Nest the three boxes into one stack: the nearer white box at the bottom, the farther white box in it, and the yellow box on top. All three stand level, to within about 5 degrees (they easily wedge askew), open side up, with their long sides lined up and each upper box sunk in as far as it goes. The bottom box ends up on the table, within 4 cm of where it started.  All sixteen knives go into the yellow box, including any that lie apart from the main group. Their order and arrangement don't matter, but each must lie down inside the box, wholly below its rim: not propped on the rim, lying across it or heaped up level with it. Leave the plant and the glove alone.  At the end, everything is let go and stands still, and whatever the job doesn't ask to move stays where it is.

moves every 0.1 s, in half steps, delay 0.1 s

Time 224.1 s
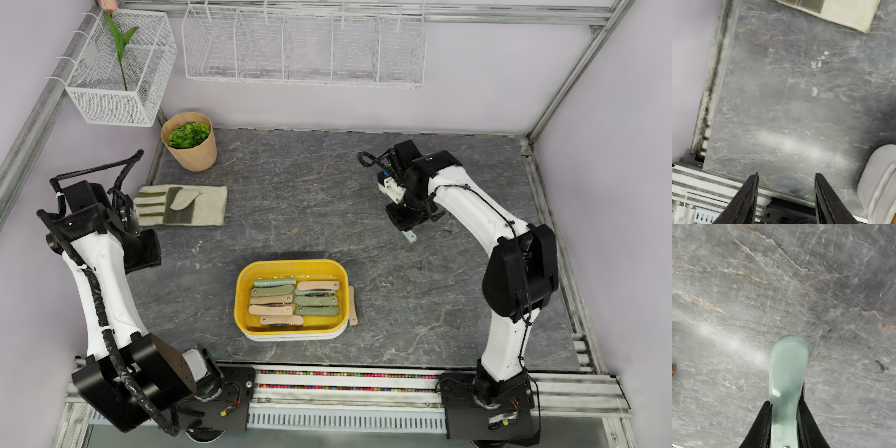C561 R539703360497600507579498561019 L404687330493597523595500530040

R383390394501416506490
R381402390501416506490
R379434385501416506490
R374456385501416506490
R373490387500418504490
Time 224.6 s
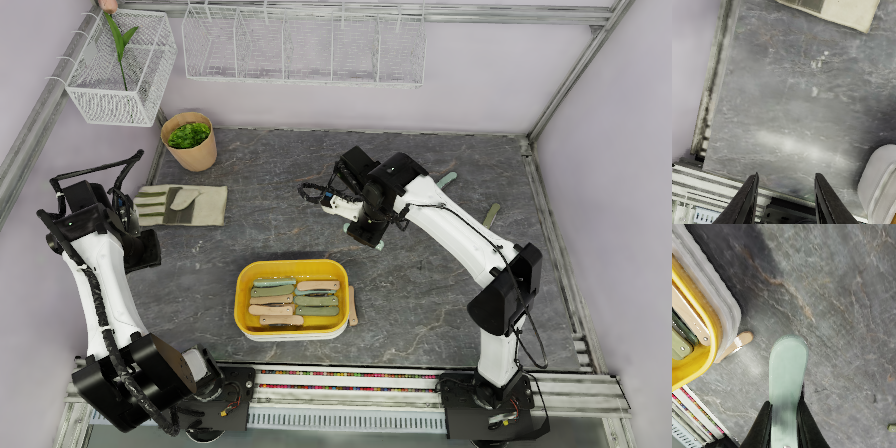C561 R513687342490599508538496593019 L404687330493597523595500530040

R371512395500420504490
R396550417496434502490
R418576439496448502490
R451584468496468500490
R471584485496482500490
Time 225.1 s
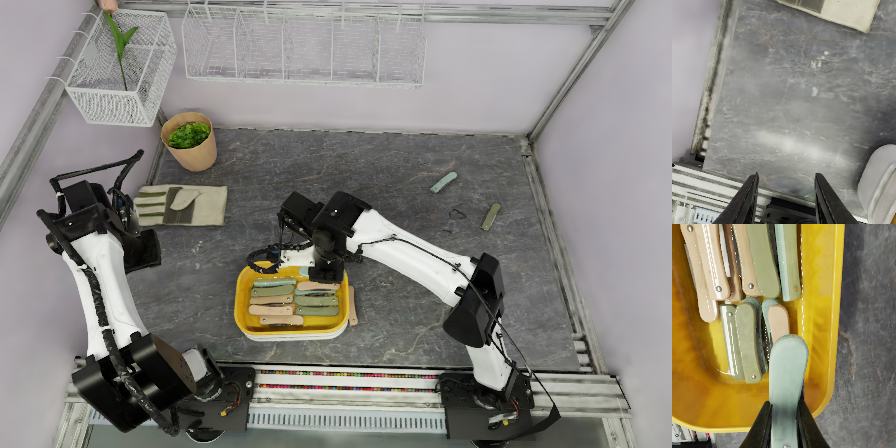C561 R495699326492600502500498600019 L404687330493597523595500530040

R479560492496490502490
R479536492496492506490
R479512492497492508490
R482502491497492508490
R486498489496492506490
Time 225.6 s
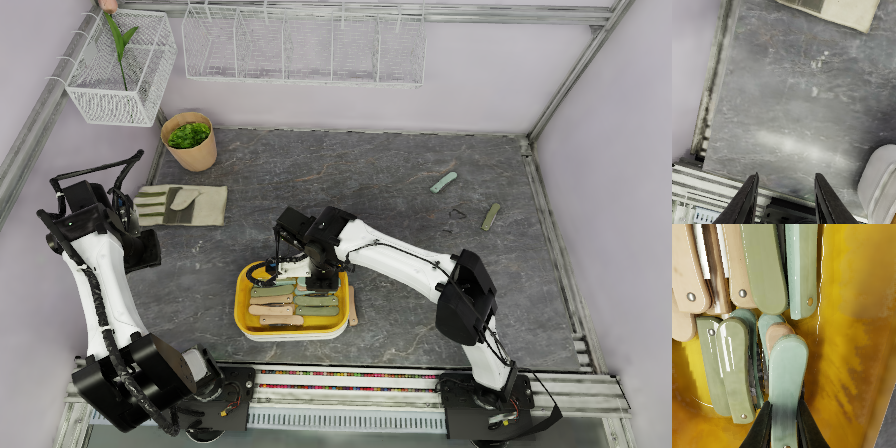C561 R494707327493600501499499600019 L404687330493597523595500530040

R490500487495494504490
R493500486495494503490
R493500486495494503490
R493500486495494503490
R493500486495494503490
R493500486495494503490
R494500487496494502490
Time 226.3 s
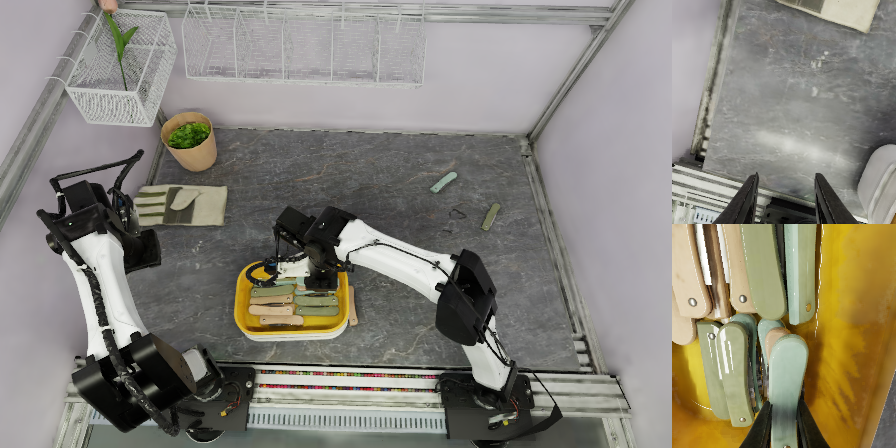C561 R493707327491600501498499600019 L404687330493597523595500530040

R495500489
R496500491
R497500493
R497500495
R500500496
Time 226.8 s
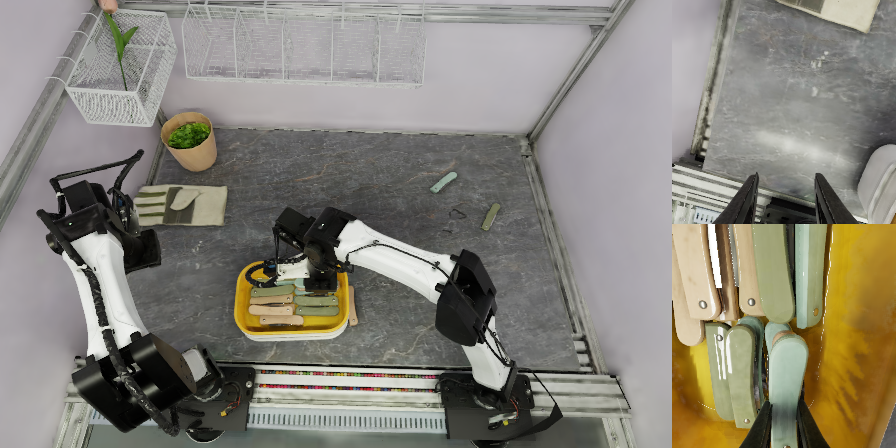C561 R492708326491600500496500600019 L404687330493597523595500530040

hold
hold
hold
R502484499501500502521
R500470500501500502521
R508428507503508505516
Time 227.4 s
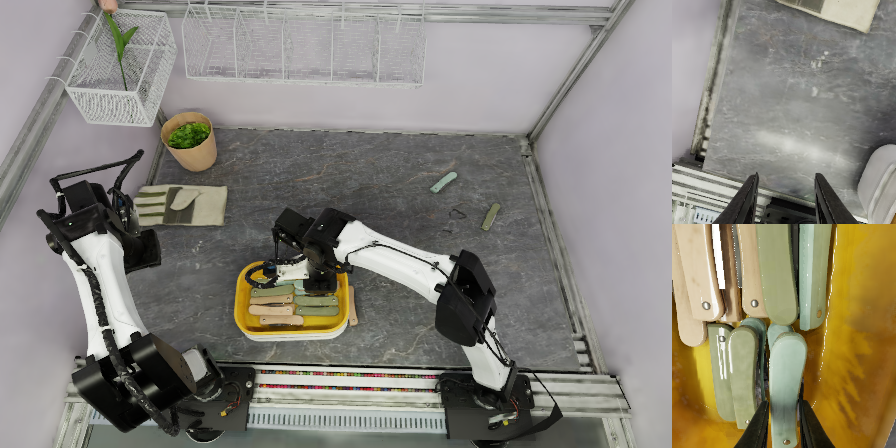C561 R492707326491600499495500600038 L404687330493597523595500530040

R515388517506514508500
R551382551508544512500
R592394582509572509500
R632426610507596506500
R643448624509608505500
